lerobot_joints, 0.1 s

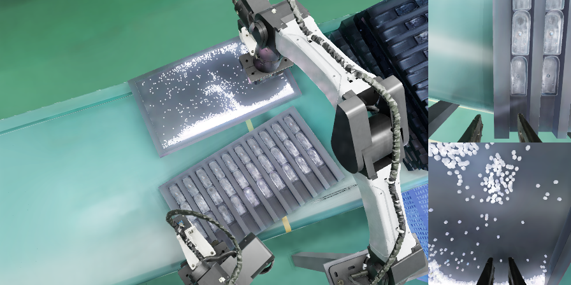R joints 11 140 121 -68 0 5, 475 -161 29, 4 0 -100, 10 -99 0, 18. L joints -65 79 38 -46 -19 -80, 136 89 37, 32 10 -94, 26 -97 -2, 40. Camera 143 60 860, 25 -8 -96, -31 -95 0
{"right_j1.pos": 10.6, "right_j2.pos": 140.2, "right_j3.pos": 120.7, "right_j4.pos": -68.4, "right_j5.pos": 0.2, "right_j6.pos": 4.8, "right_grip.pos": 19, "left_j1.pos": -65.4, "left_j2.pos": 79.2, "left_j3.pos": 37.9, "left_j4.pos": -46.3, "left_j5.pos": -19.4, "left_j6.pos": -79.6, "left_grip.pos": 43}

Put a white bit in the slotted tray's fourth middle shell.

{"right_j1.pos": 10.6, "right_j2.pos": 140.4, "right_j3.pos": 119.7, "right_j4.pos": -67.9, "right_j5.pos": 0.3, "right_j6.pos": 4.8, "right_grip.pos": 18, "left_j1.pos": -65.2, "left_j2.pos": 79.1, "left_j3.pos": 38.1, "left_j4.pos": -46.1, "left_j5.pos": -19.2, "left_j6.pos": -79.4, "left_grip.pos": 43}
